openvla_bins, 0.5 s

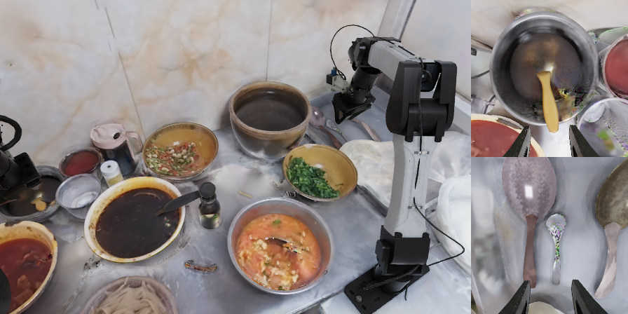R 327 -117 965, -7 58 81, 89 -33 31, 43. L -475 74 727, -16 41 90, 78 -50 37, 40. Camera 710, 0 -67 -74

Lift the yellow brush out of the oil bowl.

111 133 73 156 115 135 122 128 128 128 128 128 128 113
